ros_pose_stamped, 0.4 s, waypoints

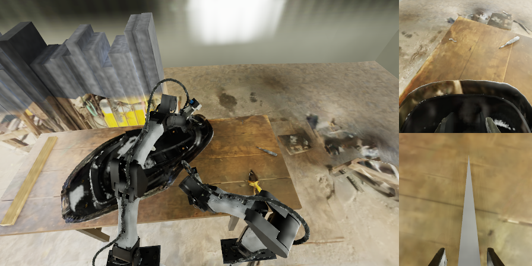R 246 -43 42, 55 10 -83, 20 -98 1, 40. L 504 -70 234, 32 -77 -55, -92 -39 1, 35. Camera -106 -53 892, 63 -3 -77, -8 -100 -3
right_pose: {position: {x: 0.2459, y: -0.0430, z: 0.0422}, orientation: {x: -0.952, y: -0.096, z: -0.290, w: 0.024}}
right_gripper: {position: 0.0398}
left_pose: {position: {x: 0.5038, y: -0.0701, z: 0.2337}, orientation: {x: 0.736, y: -0.481, z: 0.394, w: 0.267}}
left_gripper: {position: 0.0349}

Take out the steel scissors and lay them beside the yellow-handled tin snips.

right_pose: {position: {x: 0.2471, y: -0.0609, z: 0.0462}, orientation: {x: -0.952, y: -0.094, z: -0.291, w: 0.025}}
right_gripper: {position: 0.0000}
left_pose: {position: {x: 0.5066, y: -0.0699, z: 0.2356}, orientation: {x: 0.733, y: -0.481, z: 0.401, w: 0.267}}
left_gripper: {position: 0.0000}
